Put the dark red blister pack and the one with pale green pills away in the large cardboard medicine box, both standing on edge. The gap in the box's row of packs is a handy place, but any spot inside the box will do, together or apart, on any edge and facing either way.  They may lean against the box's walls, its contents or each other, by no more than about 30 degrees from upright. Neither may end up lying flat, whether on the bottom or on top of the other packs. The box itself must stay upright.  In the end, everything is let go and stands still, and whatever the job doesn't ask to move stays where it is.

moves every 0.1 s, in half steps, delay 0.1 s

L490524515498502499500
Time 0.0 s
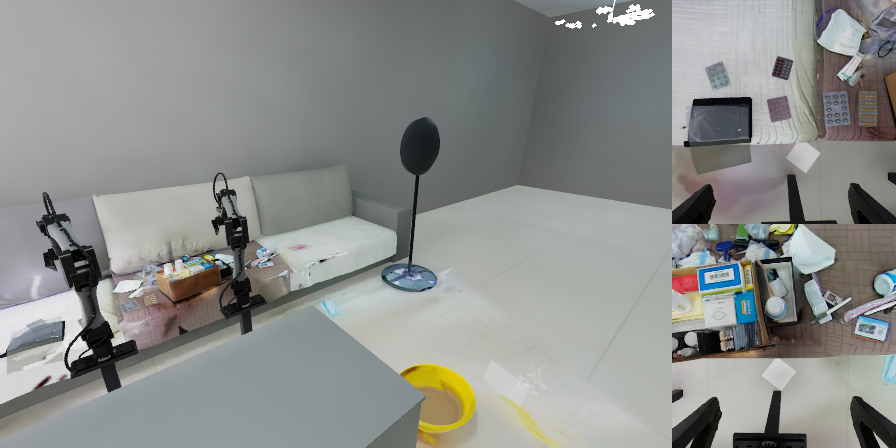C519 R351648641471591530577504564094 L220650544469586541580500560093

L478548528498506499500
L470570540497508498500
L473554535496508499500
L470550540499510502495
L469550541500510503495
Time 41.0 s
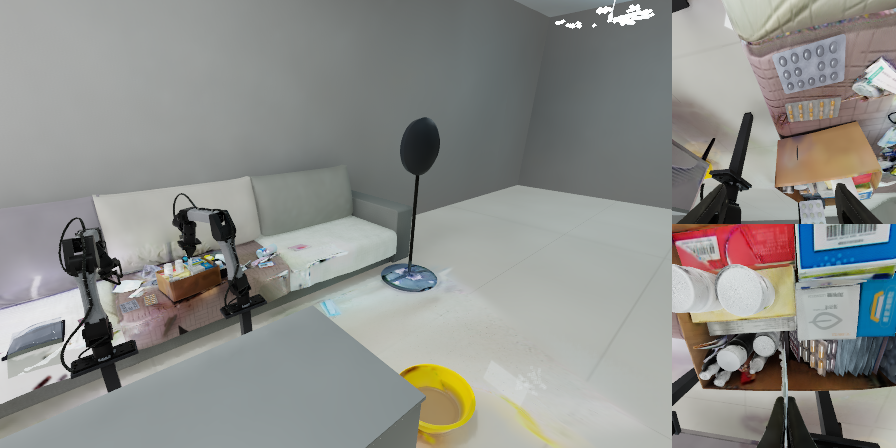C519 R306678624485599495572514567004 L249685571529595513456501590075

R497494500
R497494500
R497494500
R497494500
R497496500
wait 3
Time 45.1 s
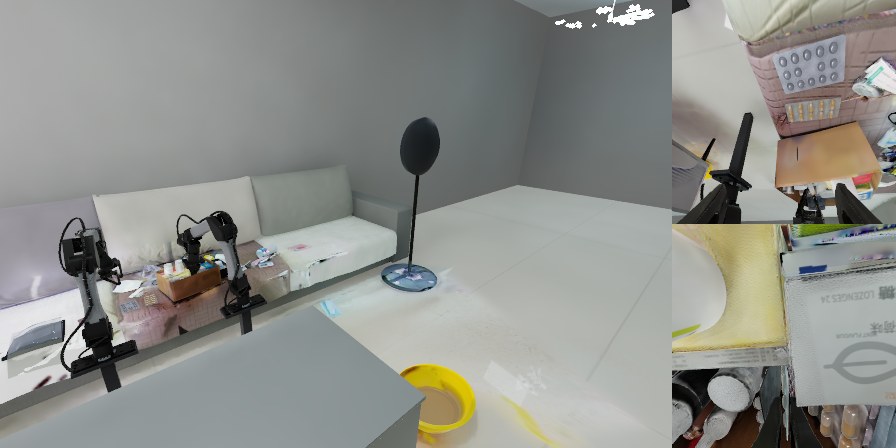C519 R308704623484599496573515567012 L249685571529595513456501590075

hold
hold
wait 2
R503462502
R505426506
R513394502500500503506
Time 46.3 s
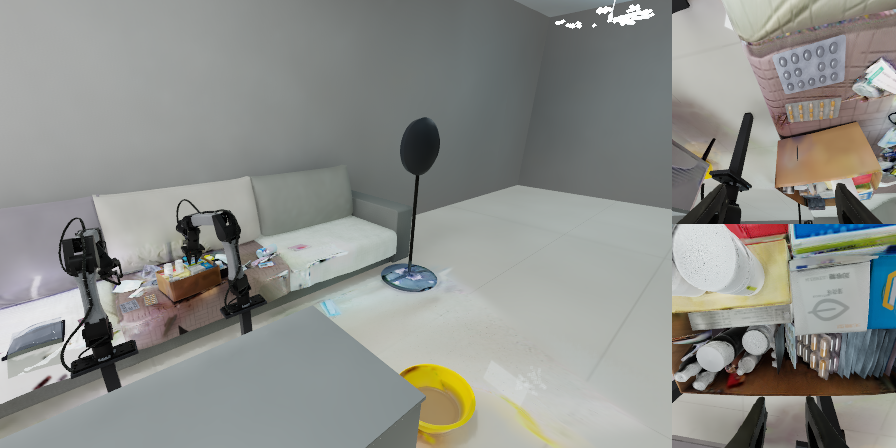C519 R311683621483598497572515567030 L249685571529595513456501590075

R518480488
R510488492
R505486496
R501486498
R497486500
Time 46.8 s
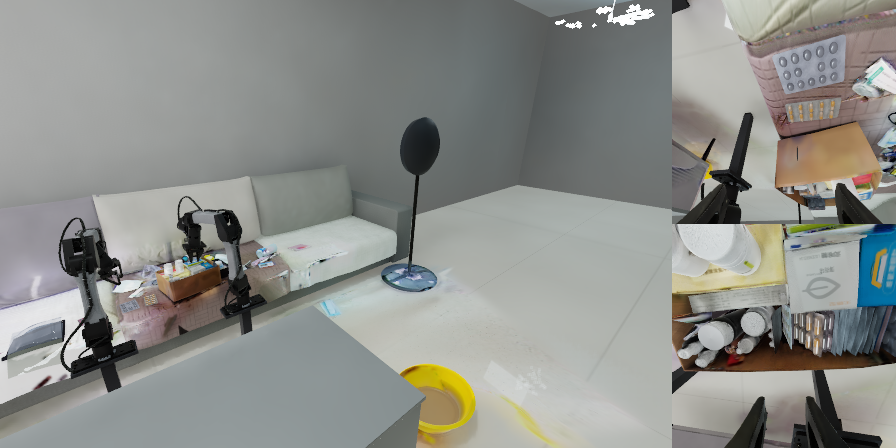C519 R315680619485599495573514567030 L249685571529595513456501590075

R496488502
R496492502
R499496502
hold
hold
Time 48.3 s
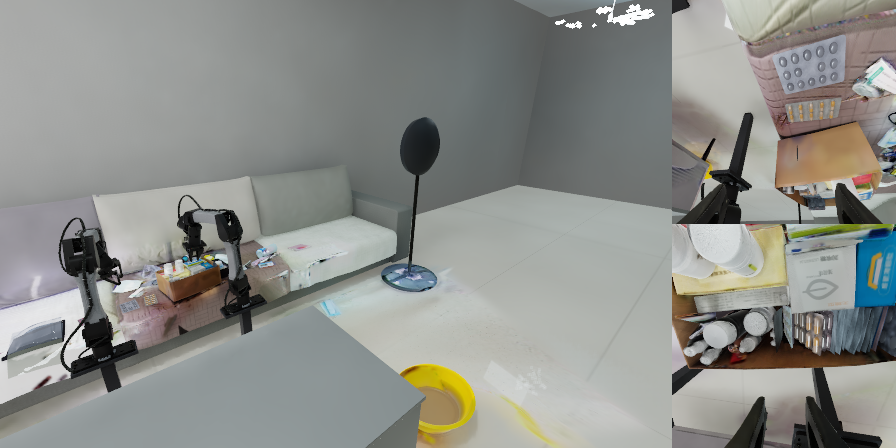C519 R314678619484599496573515567030 L249685571529595513456501590075

done
